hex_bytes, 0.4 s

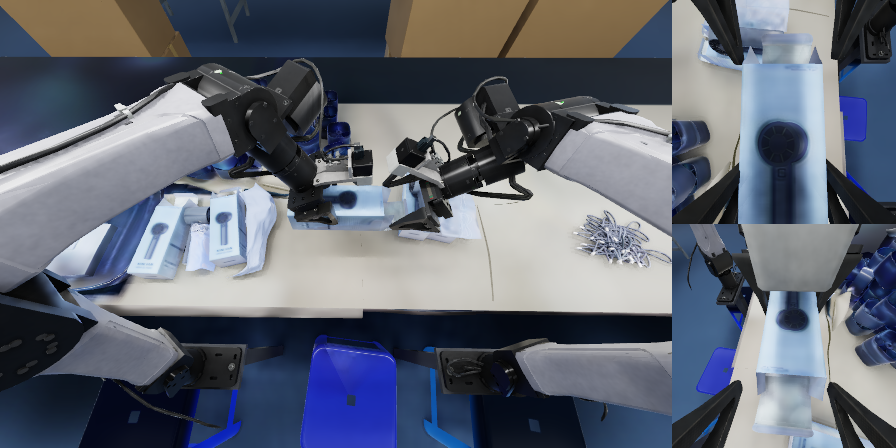R 105 354 230, -78 62 -3, -2 2 100, 92. L -8 366 235, 50 87 -2, -2 -1 -100, 70. Camera 555, 0 89 46, 100 1 0

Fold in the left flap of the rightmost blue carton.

8078028297FC7F580813280080080080080080044C
